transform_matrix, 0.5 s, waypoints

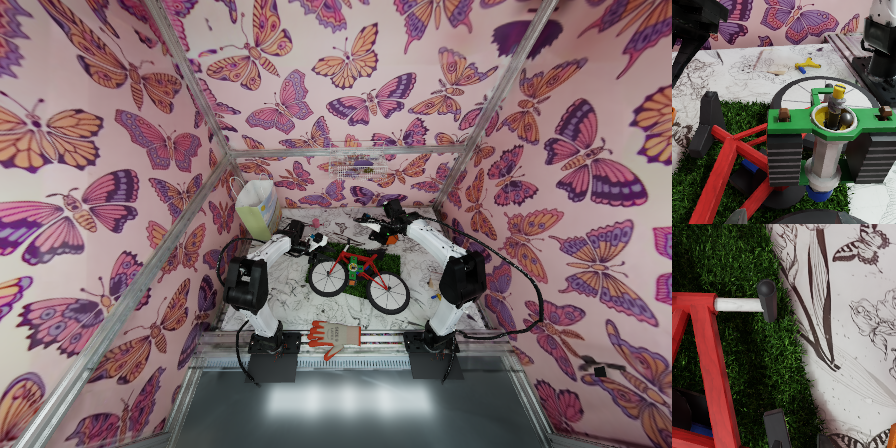R 395 -102 172, 29 48 -83, 89 -46 5, 15. L 285 79 199, -14 -96 -25, -99 15 0, 41. Camera -116 49 883, 64 1 -77, 0 -100 -2
right matrix: 0.356 0.887 0.295 0.395 0.747 -0.460 0.480 -0.102 0.561 0.049 -0.826 0.172; gripper: 0.015
left matrix: -0.036 -0.989 -0.143 0.285 -0.243 0.148 -0.959 0.079 0.969 0.000 -0.246 0.199; gripper: 0.041

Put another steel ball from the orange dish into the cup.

right matrix: 0.480 0.849 0.221 0.494 0.773 -0.529 0.350 -0.211 0.414 0.002 -0.910 0.078; gripper: 0.020
left matrix: -0.035 -0.989 -0.144 0.285 -0.241 0.148 -0.959 0.079 0.970 0.001 -0.243 0.199; gripper: 0.040
